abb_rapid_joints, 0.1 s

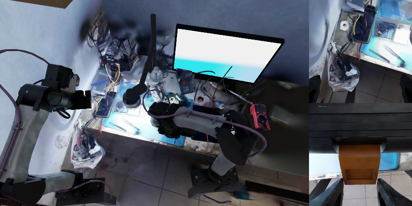R joints 47 92 59 -54 9 70, 209 -125 92, 15 -7 -99, -40 -92 1, 38. L joints -16 75 92 -79 -7 -15, 277 249 320, 48 -2 -88, 0 -100 2, 90. Camera -136 -35 937, 53 -3 -85, -8 -100 -2
T_ROB_R: MoveAbsJ [47.0,91.8,58.9,-54.4,9.0,70.1], vmax, fine, tool0;
T_ROB_R: g_MoveTo 37.7;
T_ROB_L: MoveAbsJ [-16.3,75.5,91.8,-78.8,-6.7,-15.0], vmax, fine, tool0;
T_ROB_L: g_MoveTo 89.6;

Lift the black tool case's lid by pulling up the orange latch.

T_ROB_R: MoveAbsJ [42.0,90.3,68.0,-60.2,16.8,64.3], vmax, fine, tool0;
T_ROB_R: g_MoveTo 34.7;
